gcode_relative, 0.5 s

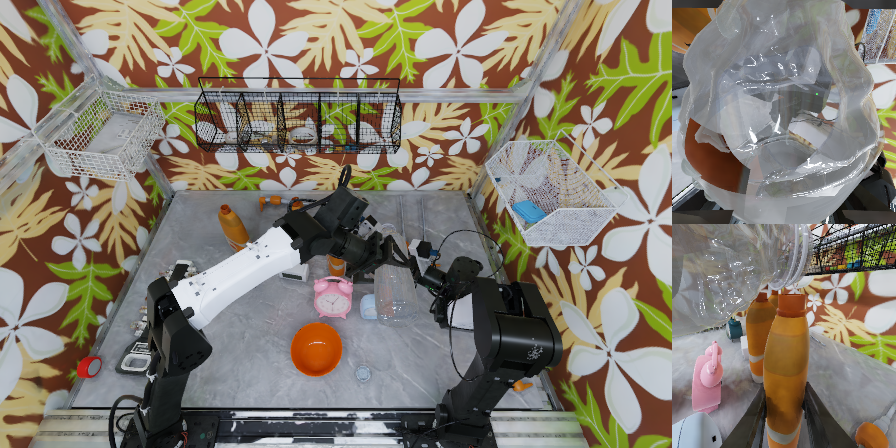R 376 -207 139, 56 83 -3, 83 -56 0, 35. L 270 -181 248, -14 -81 -56, -1 -57 82, 73. Camera -44 -58 800, 63 0 -78, 0 -100 0

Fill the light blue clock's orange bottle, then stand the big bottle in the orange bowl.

T1 G91 G1 X0.0 Y0.0 Z0.0 A0.0 B0.0 C0.0 S15.0
T2 G91 G1 X0.0 Y0.4 Z-0.4 A0.0 B0.0 C0.0 S60.5
